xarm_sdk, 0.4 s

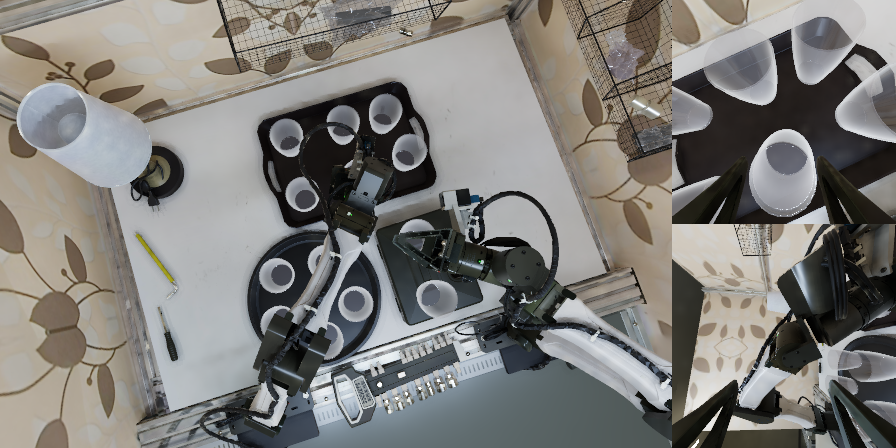R 268 -61 295, 56 83 -4, 2 -6 -100, 94. L 452 -47 86, 58 -20 -79, -41 -91 -7, 73. Camera 254 64 974, 11 -3 -99, -29 -96 0
right.set_servo_cartesian([267.9, -61.1, 294.7, -92.3, -3.1, -34.1])
right.set_gripper_position(843)
left.set_servo_cartesian([452.0, -46.5, 85.7, -175.0, -37.8, -27.4])
left.set_gripper_position(656)

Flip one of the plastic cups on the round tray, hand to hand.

right.set_servo_cartesian([274.4, -49.0, 282.8, -92.8, -2.8, -35.1])
right.set_gripper_position(850)
left.set_servo_cartesian([396.5, -4.9, 143.1, -181.1, -39.1, -20.4])
left.set_gripper_position(850)
